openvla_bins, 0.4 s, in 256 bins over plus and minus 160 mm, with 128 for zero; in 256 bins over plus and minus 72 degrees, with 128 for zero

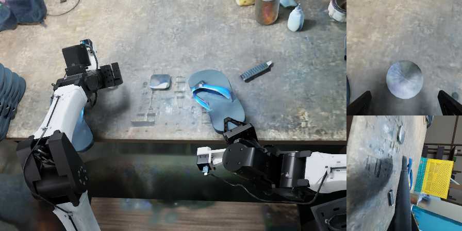R 139 19 757, -27 -58 77, -35 -68 -64, 11. L -222 -129 983, 8 -24 97, 97 -20 -13, 93. Camera 1031, -20 -40 -90

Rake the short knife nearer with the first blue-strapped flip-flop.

127 128 128 128 128 129 0 128 128 128 128 128 128 254
